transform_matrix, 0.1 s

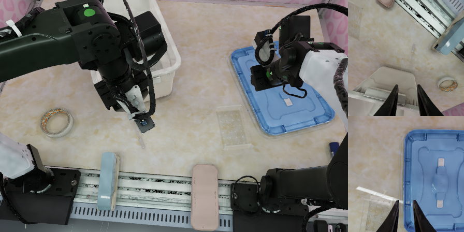R 314 -272 106, 39 13 -91, 33 -94 0, 26. L 165 58 191, 1 -8 -100, -59 80 -7, 34. Camera -100 -60 700, 43 3 -90, 8 -100 0
right matrix: 0.860 0.334 0.386 0.314 0.307 -0.942 0.132 -0.272 0.408 0.005 -0.913 0.106; gripper: 0.026
left matrix: -0.807 -0.590 0.008 0.165 -0.589 0.804 -0.081 0.058 0.041 -0.071 -0.997 0.191; gripper: 0.034

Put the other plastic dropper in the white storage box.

right matrix: 0.860 0.333 0.387 0.314 0.306 -0.943 0.131 -0.273 0.409 0.005 -0.913 0.106
left matrix: -0.811 -0.584 0.043 0.157 -0.585 0.806 -0.088 0.046 0.017 -0.096 -0.995 0.176
